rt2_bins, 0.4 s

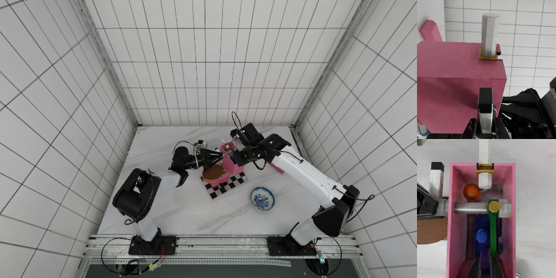R 308 -75 245, 43 23 -87, 47 -88 -1, 11. L 331 6 223, 23 -97 3, 4 4 100, 18. Camera -119 57 882, 64 1 -76, 0 -100 0

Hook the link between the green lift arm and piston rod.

0 128 128 128 128 128 128 187 129 128 128 128 128 128 255
